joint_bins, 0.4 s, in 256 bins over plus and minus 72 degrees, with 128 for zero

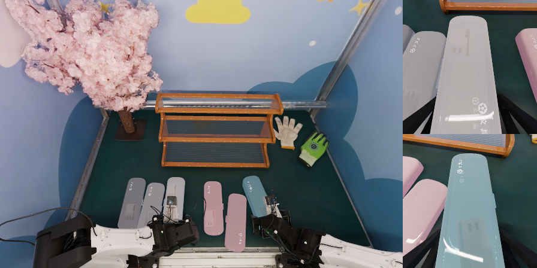R joints 59 42 6 -15 32 36, 170 -192 18, 71 15 -69, 21 -98 0, 92. L joints -72 69 17 -19 -41 -63, 164 162 18, 71 -3 -70, -3 -100 1, 92. Camera -117 72 877, 63 -2 -78, -1 -100 2

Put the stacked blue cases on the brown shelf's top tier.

128 128 128 128 128 128 255 128 128 128 128 128 128 255
